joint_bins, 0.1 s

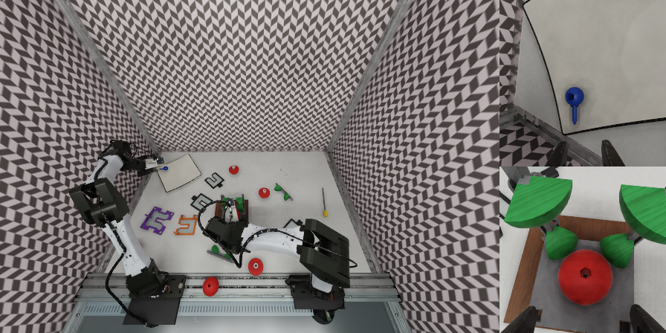R joints 70 102 64 -27 39 53, 233 24 98, 69 9 -72, 13 -99 0, 73. L joints 24 133 117 -50 22 99, 522 470 101, 50 -21 -84, -86 -24 -46, 26. Camera -45 -55 799, 63 1 -77, 0 -100 -1

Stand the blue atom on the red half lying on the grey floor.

128 128 128 128 128 128 204 128 131 131 128 127 128 72
